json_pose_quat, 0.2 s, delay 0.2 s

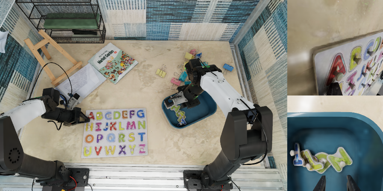R 317 -200 65, -12 25 -96, 91 41 0, 28. L 248 243 18, 3 -65 -76, 6 -76 65, 0. Camera 47 -41 791, 40 2 -92, 2 -100 -1
{"right": {"position": [0.317, -0.200, 0.065], "rotation": [0.120, -0.537, -0.832, -0.075], "gripper": 0.028}, "left": {"position": [0.248, 0.243, 0.018], "rotation": [0.344, 0.938, 0.035, 0.002], "gripper": 0.000}}

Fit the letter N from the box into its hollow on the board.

{"right": {"position": [0.326, -0.193, 0.042], "rotation": [0.092, -0.513, -0.845, -0.121]}, "left": {"position": [0.242, 0.251, 0.006], "rotation": [0.315, 0.949, 0.036, -0.010]}}
